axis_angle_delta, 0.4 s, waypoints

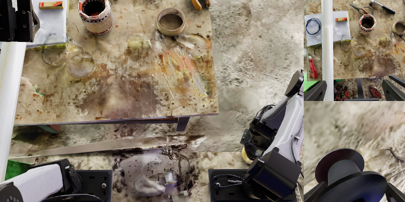R 163 -425 -426, -20 -34 -92, -45 -80 40, 91. L 272 266 321, 50 -1 -87, -3 -100 -1, 92. Camera -13 0 711, 32 3 -95, 0 -100 -3

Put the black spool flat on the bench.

right position: 0.0 0.0 -0.2; rotation: 0.26 -0.82 0.51 1.4; gripper: 9.2
left position: 0.0 0.0 0.0
